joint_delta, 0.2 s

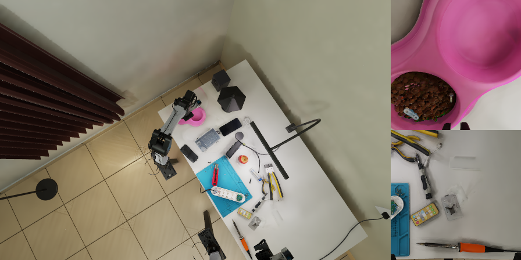R joints -12 77 98 -84 -6 -12, 274 -343 309, 47 2 -88, 1 -100 -1, 95. L joints 33 108 83 -66 1 30, 291 488 84, 1 -2 -100, 6 -100 2, 9. Camera 207 216 1360, 7 12 -99, 85 -52 -1

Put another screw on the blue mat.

L515502475520487515499
